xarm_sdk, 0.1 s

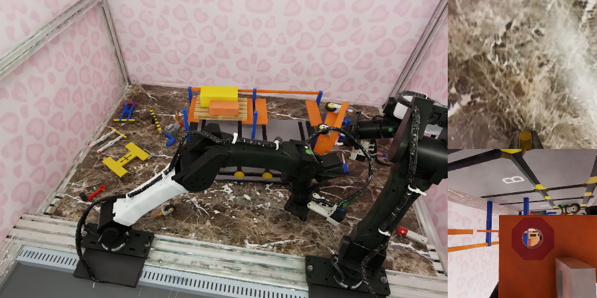R 375 -265 155, 29 82 -49, -95 31 -2, 31. L 152 -208 16, -11 -23 -97, -90 43 0, 10. Camera -278 -32 746, 67 10 -74, 15 -99 0
right.set_servo_cartesian([375.3, -265.3, 155.5, -177.1, 60.7, -105.8])
right.set_gripper_position(271)
left.set_servo_cartesian([152.5, -207.7, 16.3, 179.8, -15.0, -115.5])
left.set_gripper_position(90)

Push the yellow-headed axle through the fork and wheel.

right.set_servo_cartesian([375.2, -265.3, 155.4, -177.2, 60.6, -105.9])
right.set_gripper_position(0)
left.set_servo_cartesian([158.3, -205.8, 53.0, 180.3, -16.3, -114.2])
left.set_gripper_position(0)
